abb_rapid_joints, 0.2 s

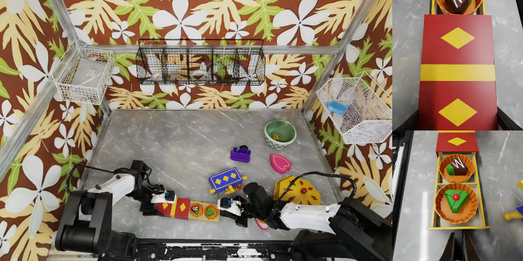R joints 43 77 16 15 -28 -28, 145 -49 30, 10 76 -64, 99 -12 2, 8. L joints -4 83 34 -43 34 93, 177 195 26, -8 -56 -83, -99 13 1, 73. Camera -117 59 888, 63 0 -78, 0 -100 0
T_ROB_R: MoveAbsJ [43.3,76.6,15.5,14.6,-28.0,-28.3], vmax, fine, tool0;
T_ROB_R: g_MoveTo 7.8;
T_ROB_L: MoveAbsJ [-4.4,82.9,34.3,-43.3,34.4,93.1], vmax, fine, tool0;
T_ROB_L: g_MoveTo 72.8;

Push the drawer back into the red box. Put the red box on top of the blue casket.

T_ROB_R: MoveAbsJ [45.2,80.1,16.0,18.7,-26.2,-25.7], vmax, fine, tool0;
T_ROB_R: g_MoveTo 0.0;
T_ROB_L: g_MoveTo 62.6;
